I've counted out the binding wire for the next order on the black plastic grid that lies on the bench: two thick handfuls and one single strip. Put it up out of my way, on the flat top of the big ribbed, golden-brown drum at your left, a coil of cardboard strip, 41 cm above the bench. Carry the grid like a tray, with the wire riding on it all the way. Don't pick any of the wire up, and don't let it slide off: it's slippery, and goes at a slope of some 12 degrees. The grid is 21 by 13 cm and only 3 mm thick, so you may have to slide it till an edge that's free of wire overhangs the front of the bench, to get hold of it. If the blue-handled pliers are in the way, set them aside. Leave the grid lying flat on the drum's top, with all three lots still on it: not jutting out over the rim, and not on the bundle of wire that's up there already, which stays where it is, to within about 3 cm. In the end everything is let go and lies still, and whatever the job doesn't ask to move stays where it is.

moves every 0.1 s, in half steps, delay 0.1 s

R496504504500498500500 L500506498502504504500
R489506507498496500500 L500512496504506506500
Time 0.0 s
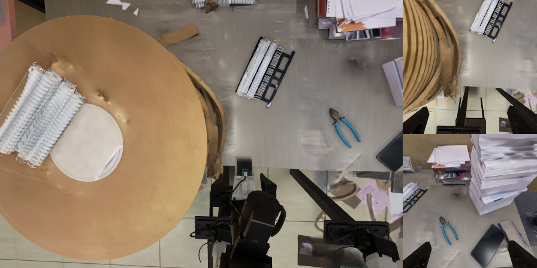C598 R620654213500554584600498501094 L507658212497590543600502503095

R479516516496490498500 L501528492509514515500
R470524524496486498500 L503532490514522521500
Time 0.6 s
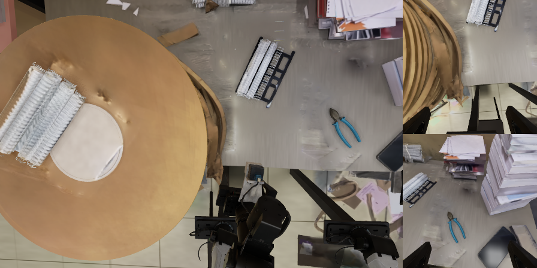C598 R611660217490560579599498514094 L509670206492588546598516486090

R460524547501482492500 L505512516528524526500
R458524547501482492500 L507512517528524524493
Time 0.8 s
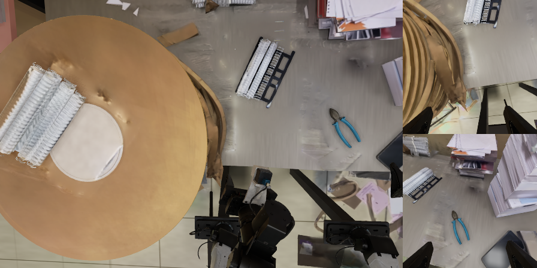C598 R606664221486563577598497521090 L510674205490586551595524478086

R454526549501480492500 L509512515528524524493
R459524543500480494500 L509514509524522522500
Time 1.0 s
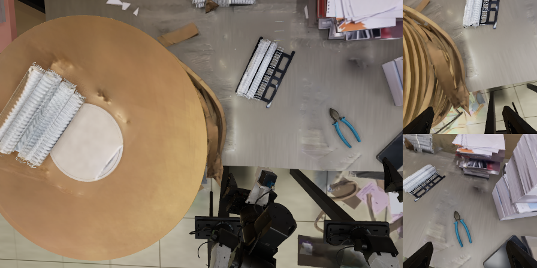C598 R602666224483564575597496526090 L510677205489583555591530473081

R456528547500480494500 L513514509524522524492
R452526550500476494500 L517512511526524524492
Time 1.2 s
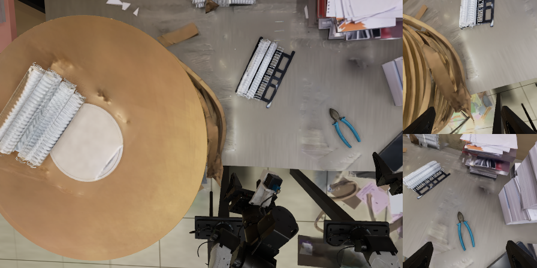C598 R599670227480566572595495531090 L512680204488580559587536468078

R452520545502478496500 L515510509525522520495
R450522548500476496494 L515512507525522520492
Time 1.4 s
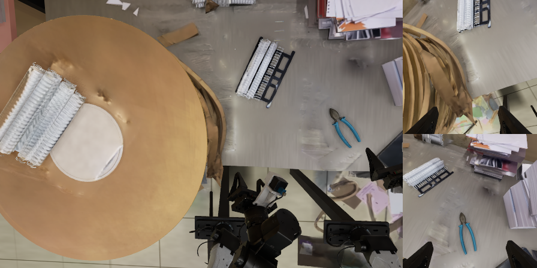C598 R595674230477568570593494536090 L513683204488577562583543463072

R444514554504474496494 L519510508529524520492
R448504548506476498500 L519508508525522518495
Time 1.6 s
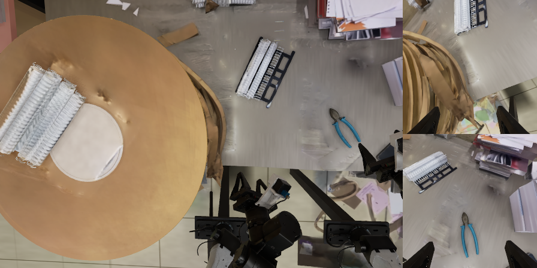C598 R592677232475570566591494540086 L515685203489574566578548459067

R444508552504474498500 L524510506527522520491
R442508554504472498500 L527510508529524520492
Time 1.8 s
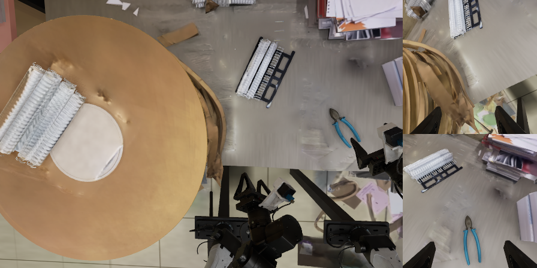C598 R589681236472572564589494546085 L517688202490572569572553455063

R446502550504474500500 L526508506527520516495
R440512550502472500500 L528508504529520516492
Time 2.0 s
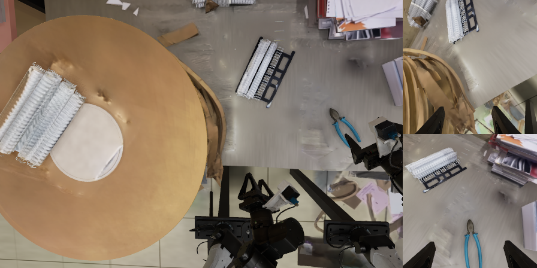C598 R585682239469573561586493551085 L519691201492568573565559452058

R438516549500472500500 L534506505531522516492
R444510546502474500500 L530504504527520514495
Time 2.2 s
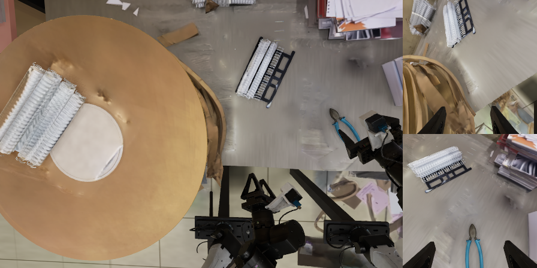C598 R581685242467574558583494556085 L521694201494565576559564450052

R442518548500472500495 L532506502529520514493
R440522548500470498495 L538506501533520515493
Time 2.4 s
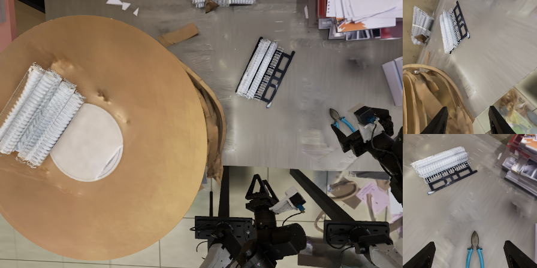C598 R577687246464575555579494561083 L524696200496561579551569449049

R444516544500474500500 L536504499529518510500
R441526542496472500500 L538506497529518510494
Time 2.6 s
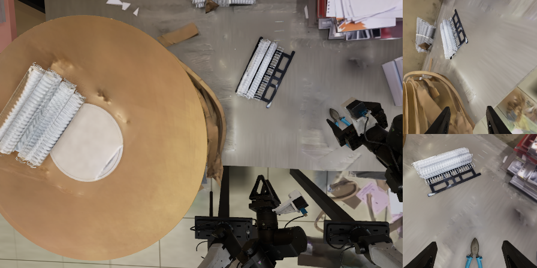C598 R574690250462576552576493565080 L527699198500557582544574449044

R439530541494470500500 L542508497533520511494
R447524536496474500500 L538508495529518510500
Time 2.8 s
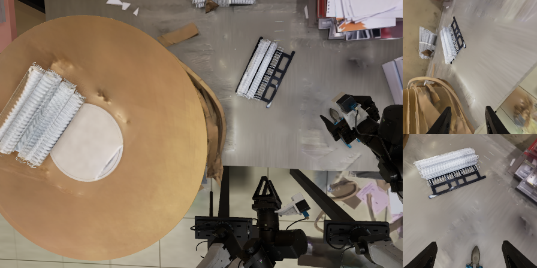C598 R570692253460577549572493569080 L529701197503553585538578450041

R443536532492472499500 L541512491531518510500
R442542528488470497500 L549506490533518509500
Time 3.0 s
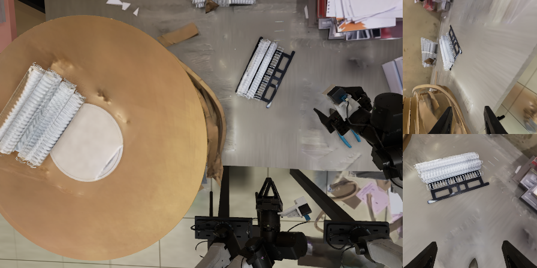C598 R565695258457578546567493574080 L533705195507548587529583452039

R448532528490474499500 L545504489530514506500
R446542526488472497500 L547508486534514507500
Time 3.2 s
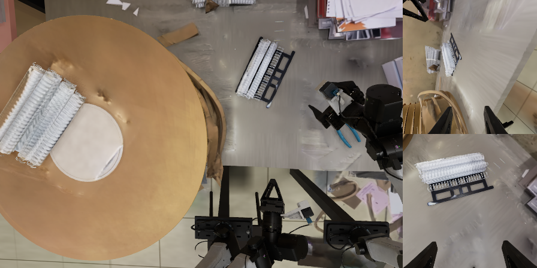C598 R562697261456579543563493577080 L536708194511545589522586454039

R444550522486470497500 L552508482538514503500
R450540520488472499500 L545506483534512501500
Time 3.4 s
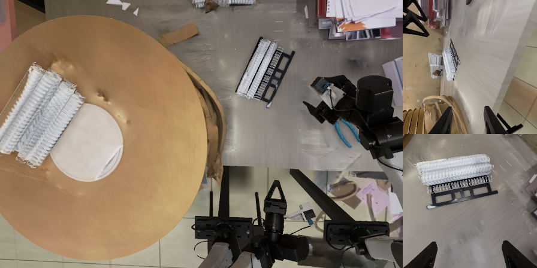C598 R559699264455580539559494581080 L539711192514540591515590458039

R451550516486472499500 L546506479534510499500
R451554510484472497500 L554500476537510491500
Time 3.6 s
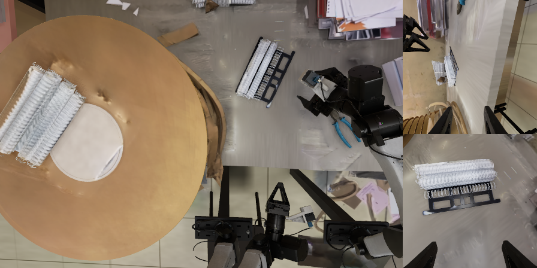C598 R555702268453581536554494584080 L542716189517536592506593463039

R453548514486474499500 L552506472535510493500
R455552507486478499500 L544510471533506492500
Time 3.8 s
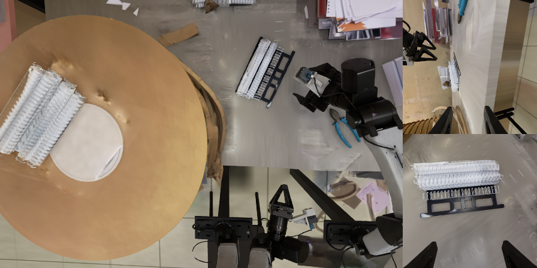C598 R552705271452582532549494587080 L546719187521530593500595470039

R464552495486482499500 L540496473531500484500
R470546494488486501500 L540496473529498484500
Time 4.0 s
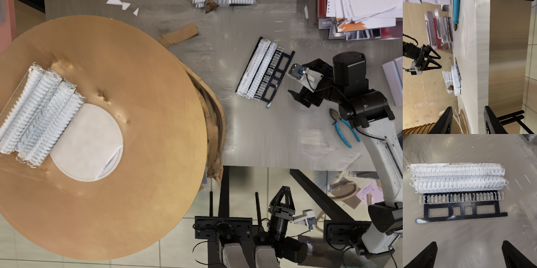C598 R549709273452583529545495589080 L549723184524525594494597476039

R472540494488490501500 L536494477525496484500
R474534496490492503500 L527492484519496483500
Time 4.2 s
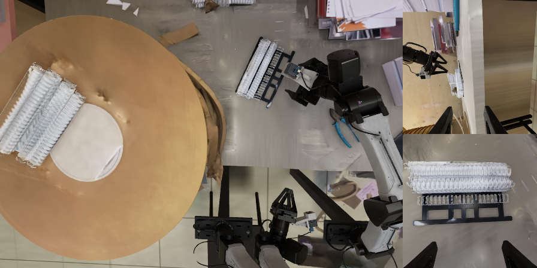C598 R547712274452584527543496590080 L553725181526517595493598484039

R481526492492492503500 L515486491515494485500
R483524489492494503500 L509488493513494489500
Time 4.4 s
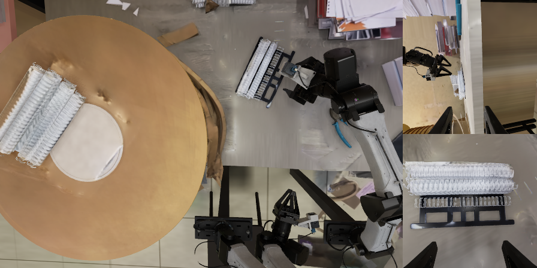C598 R546713274452584526542496590080 L554726180527515595494599486039

R485522489492494503500 L507490490511494491500
R485524491492494503500 L507498488511496493500
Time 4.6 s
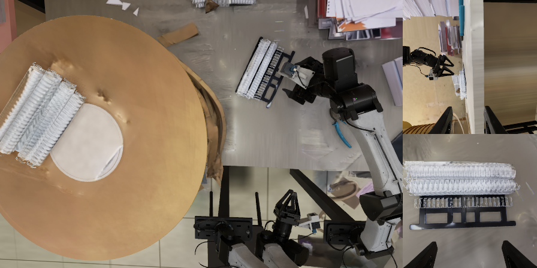C598 R546713274452584526542496591080 L555726179527511596496599489039

R483528491492494503500 L505502490510496497500
R483528491492496503500 L503504492510494497500
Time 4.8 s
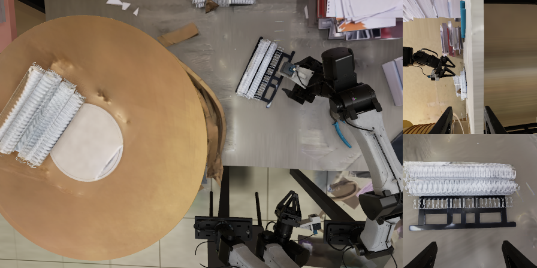C598 R546714275452584526542496591080 L556726179527510596496599491039

R483526491492496503500 L503502490508494497500
R485524491492496503500 L503498492506494494500
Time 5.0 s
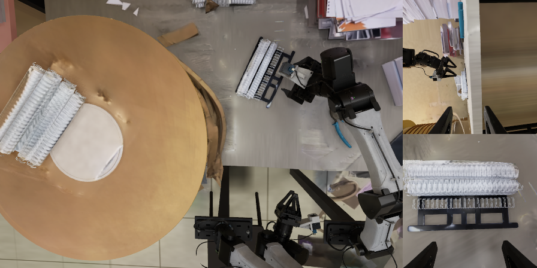C598 R545715274452584525542497591080 L556727178527509596495600492039

R486520493494496504500 L498498496506496496500
R488518493494496504500 L492498499504494498500
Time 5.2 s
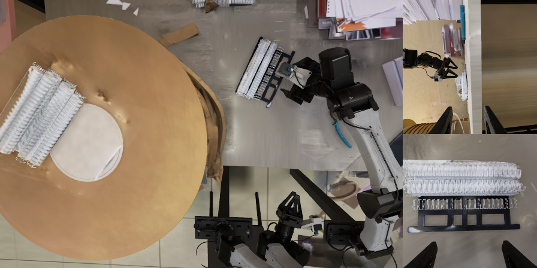C598 R545716274452584525541497591080 L558727177527508596496600493039

R488514493494496504500 L490498499504494498500
R488514493494496504500 L494494500504496496500
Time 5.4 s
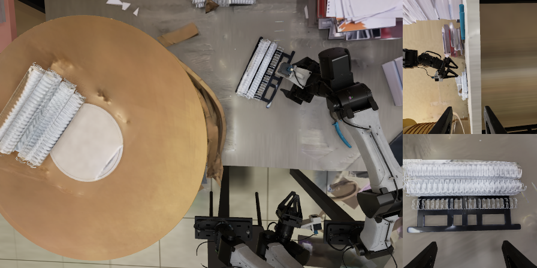C598 R545716274452584525541497591080 L557728177527507596495600494039

R489516491494496504500 L496492500502496494500
R491516489494496504500 L498492500502496494500
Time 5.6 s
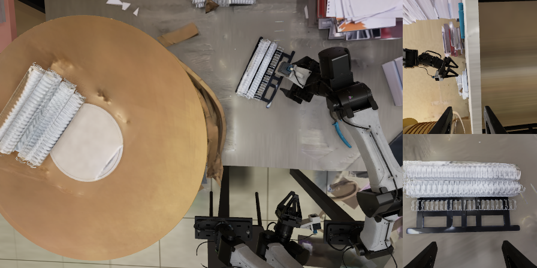C598 R544716275451584525541497591080 L557728177526507596495600494039

R493512489494498502500 L498496500
R497506492
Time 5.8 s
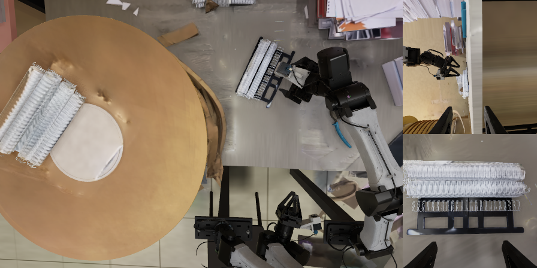C598 R544717274450584523541498591080 L557727177525506597497600495039

R498504494
hold
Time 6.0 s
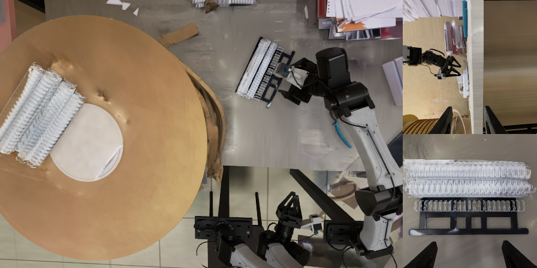C598 R543718274450584522540500592080 L557727177525505597497600495039

hold
hold
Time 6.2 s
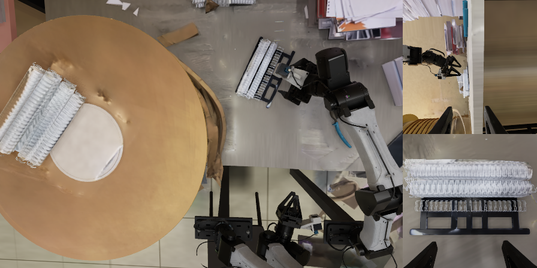C598 R543718273450584522540500592080 L557727177525505597497600495039

R500506502
R498510502
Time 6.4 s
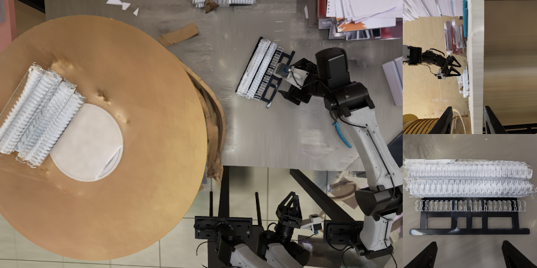C598 R543718273450584522540500592080 L556727177525505597497600495039

R498514502
R496518504
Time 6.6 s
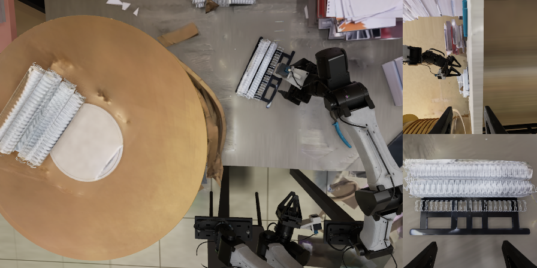C598 R543718273450584522540500592080 L556727177525505597497600495039

R492520505
R489522507
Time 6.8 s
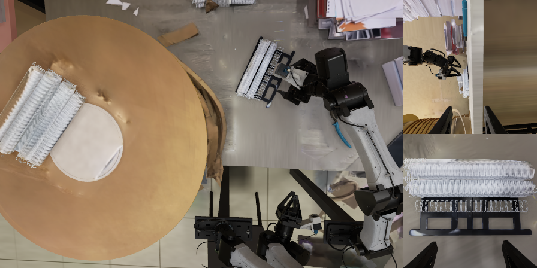C598 R543719273450584521540500592080 L556727177525505597497600496039

R487520509
R487516513
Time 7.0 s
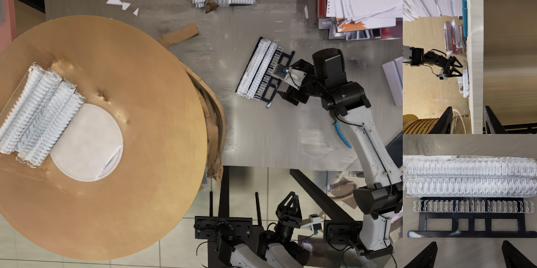C598 R542721273450585520539501592080 L556727177525505597497600496039

R487510517504504500500
R491502517506504502500
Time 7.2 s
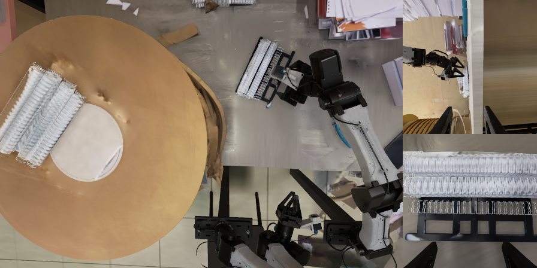C598 R541723272451585519539502592080 L556727177525505597497600496039

R491500517506504502500
R491504517506504500500
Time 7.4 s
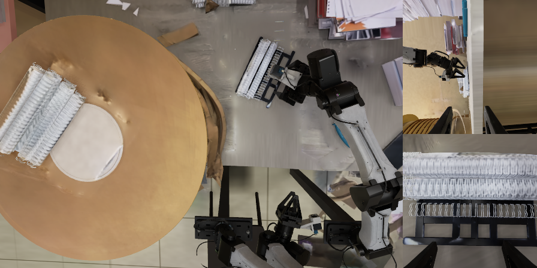C598 R541724273450585519539502592080 L556727177525505597497600496039

R491508517506504500500
R491514517504504500500
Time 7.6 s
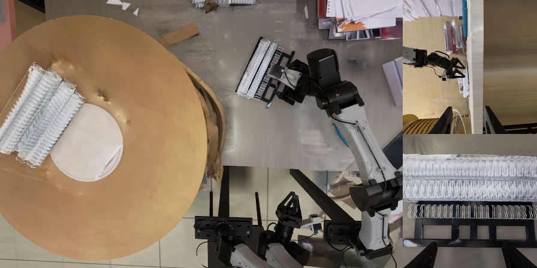C598 R540724273450584519539502592080 L556727177525505597497600496039

R491514517506504500500
R495508518506506500500
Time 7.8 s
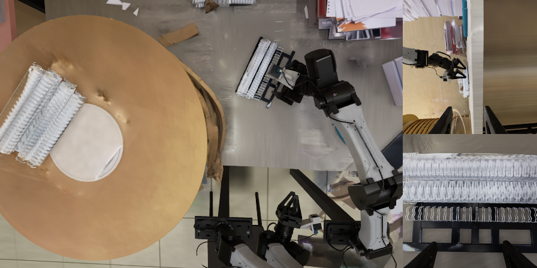C598 R539726273450585519539502592080 L556727177525505597497600496039

R497508516506506500500
R499512514506504500500
